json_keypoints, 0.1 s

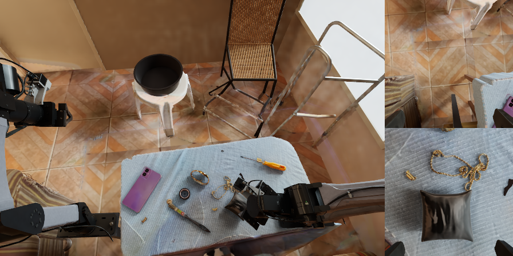R 41 -175 92, 26 32 -91, 78 -62 1, 92. L 276 443 300, 46 0 -89, 0 -100 0, 92. Camera -103 27 851, 51 -2 -86, -3 -100 1
{"right": {"points": [9.7, -213.1, 201.9, -3.1, -140.6, 91.9, 84.8, -210.0, 92.9]}, "left": {"points": [221.2, 442.9, 406.5, 276.1, 386.5, 299.9, 276.6, 498.5, 299.8]}}

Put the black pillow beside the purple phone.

{"right": {"points": [13.2, -202.2, 176.3, 0.0, -130.1, 66.0, 88.0, -199.4, 67.1]}}
